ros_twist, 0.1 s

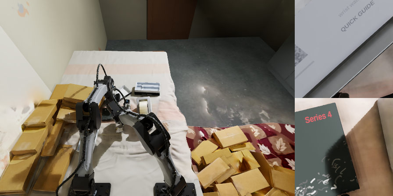R 406 54 29, 53 -10 -84, -13 -99 3, 0. L 521 137 14, 10 -29 -95, 7 -95 29, 0. Camera -94 -64 849, 63 -1 -78, 0 -100 1

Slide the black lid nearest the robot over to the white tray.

right_twist: {linear: {x: -0.003, y: 0.000, z: -0.003}, angular: {x: 0.00, y: 0.00, z: 0.00}}
right_gripper: {position: 0.000}
left_twist: {linear: {x: 0.000, y: 0.000, z: 0.000}, angular: {x: 0.00, y: 0.00, z: 0.00}}
left_gripper: {position: 0.000}
